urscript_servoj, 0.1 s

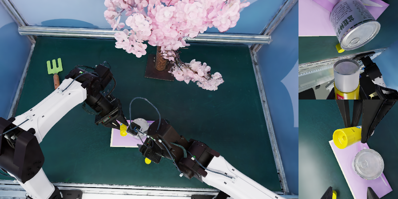R joints 53 73 53 -30 -5 -12, 200 -19 161, 33 56 -76, 90 -43 7, 44. L joints -25 109 88 -76 44 -44, 254 59 141, -37 -59 -71, 46 -79 41, 24. Camera 41 -32 843, 42 0 -91, 4 -100 2
servoj([0.9323, 1.2685, 0.9296, -0.5280, -0.0804, -0.2129]) # right
rq_move(137) # right
servoj([-0.4314, 1.9043, 1.5342, -1.3233, 0.7723, -0.7728]) # left
rq_move(189) # left

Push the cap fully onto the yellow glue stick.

servoj([0.9905, 1.1477, 0.7297, -0.3970, -0.0433, -0.1085]) # right
rq_move(136) # right
servoj([-0.4261, 1.9048, 1.5289, -1.2968, 0.7849, -0.2726]) # left
rq_move(255) # left
